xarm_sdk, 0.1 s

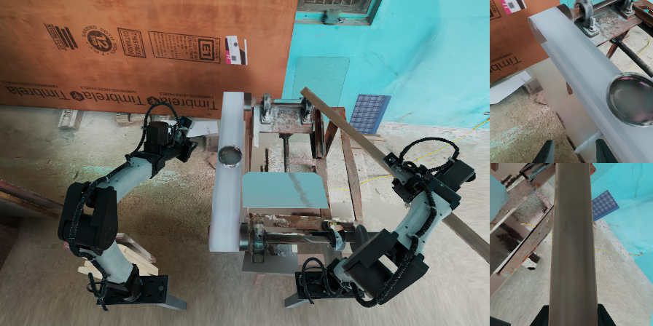R 280 -533 1067, 69 -14 -71, 44 -70 56, 34. L 470 144 999, 67 -47 -57, -58 -81 -1, 34. Camera -104 -21 1804, 51 -3 -86, -3 -100 2
right.set_servo_cartesian([280.4, -532.9, 1067.1, 141.7, -24.6, 50.5])
right.set_gripper_position(307)
left.set_servo_cartesian([469.7, 144.2, 998.9, -178.8, -55.0, -36.5])
left.set_gripper_position(305)

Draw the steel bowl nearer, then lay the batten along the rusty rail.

right.set_servo_cartesian([303.9, -541.5, 1044.6, 148.2, -36.1, 45.6])
right.set_gripper_position(0)
left.set_servo_cartesian([466.8, 131.4, 973.5, -180.7, -45.2, -31.0])
left.set_gripper_position(310)
